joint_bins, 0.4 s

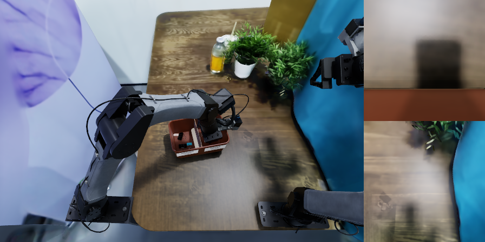R joints -13 77 99 -83 -7 -12, 277 -355 322, 49 0 -87, 1 -100 0, 91. L joints -53 129 97 -46 6 24, 270 -81 20, 4 -23 -97, -98 -21 1, 16. Camera -73 4 667, 55 5 -84, 3 -100 -4

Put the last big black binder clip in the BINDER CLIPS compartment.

128 128 128 128 128 128 254 128 126 123 138 131 127 39
